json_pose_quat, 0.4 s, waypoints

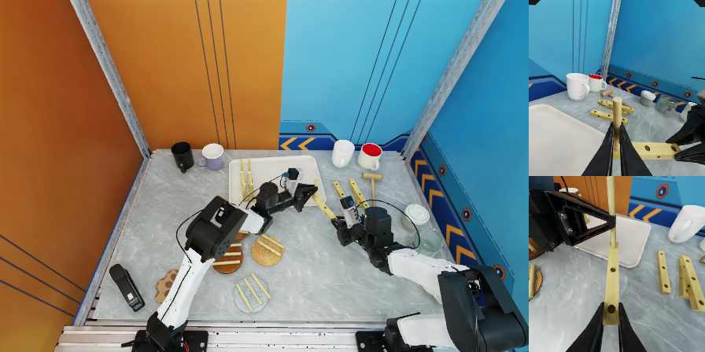R 346 -189 87, 74 41 -53, 49 -87 1, 18. L 450 -119 129, 41 -91 5, -89 -39 23, 8. Camera -129 51 874, 65 0 -76, 0 -100 0
{"right": {"position": [0.346, -0.189, 0.087], "rotation": [0.120, -0.846, -0.222, -0.471], "gripper": 0.018}, "left": {"position": [0.450, -0.119, 0.129], "rotation": [0.462, 0.617, -0.304, 0.560], "gripper": 0.008}}

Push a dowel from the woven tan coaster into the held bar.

{"right": {"position": [0.347, -0.188, 0.088], "rotation": [0.125, -0.843, -0.224, -0.473], "gripper": 0.000}, "left": {"position": [0.442, -0.124, 0.125], "rotation": [0.386, 0.603, -0.371, 0.591], "gripper": 0.000}}
